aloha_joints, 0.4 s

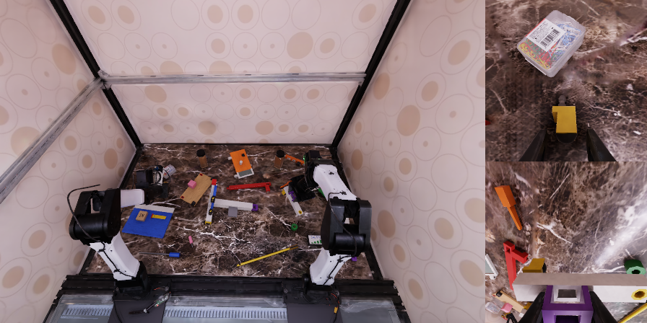R joints -2 100 77 -60 -15 64, 343 -273 106, 13 25 -96, -90 -38 -22, 38. L joints 5 105 49 7 6 8, 429 334 22, 65 -3 -76, -5 -100 -1, 40. Camera -121 -72 885, 64 2 -77, 2 -100 -1
[0.094, 1.839, 0.853, 0.117, 0.097, 0.132, 0.43, -0.035, 1.741, 1.338, -1.047, -0.256, 1.125, 0.40]

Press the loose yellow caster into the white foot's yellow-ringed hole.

[0.089, 1.881, 0.896, 0.144, 0.096, 0.126, 0.43, -0.035, 1.740, 1.337, -1.047, -0.256, 1.125, 0.00]
